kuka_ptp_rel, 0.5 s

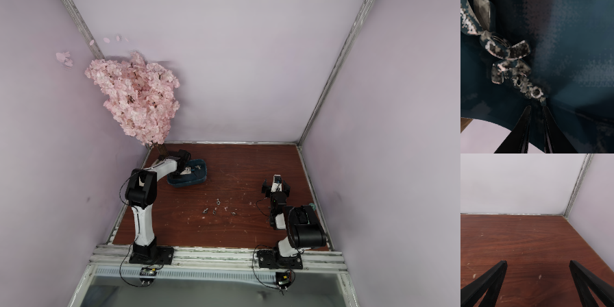R joints 3 89 11 68 10 -1, 363 -318 111, 97 -13 -22, -12 -99 7, 93. L joints -11 123 87 -41 -36 67, 453 314 42, 28 52 -80, -90 -15 -41, 19. Camera -101 -86 930, 63 3 -77, 3 -100 -1

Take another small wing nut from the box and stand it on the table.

L: PTP_REL {A1 0.06, A2 -0.03, A3 -0.23, A4 0.15, A5 0.01, A6 0.07}
L: GRIP(18.7)
